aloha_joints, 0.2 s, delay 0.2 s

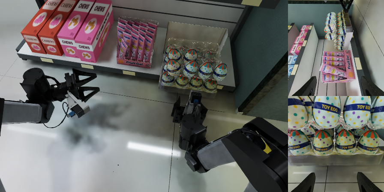R joints 28 106 25 70 40 7, 394 -222 32, 97 -21 -15, -21 -98 0, 70. L joints -4 118 56 57 68 94, 439 123 84, 31 -95 -3, -2 3 -100, 76. Camera 9 -17 641, 56 -5 -83, -3 -100 4
[-0.070, 2.062, 0.986, 0.996, 1.181, 1.640, 0.82, 0.487, 1.844, 0.436, 1.213, 0.692, 0.120, 0.75]

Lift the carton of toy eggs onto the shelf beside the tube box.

[-0.070, 2.062, 0.986, 0.996, 1.181, 1.640, 0.82, 0.499, 1.893, 0.447, 1.252, 0.702, 0.124, 0.77]
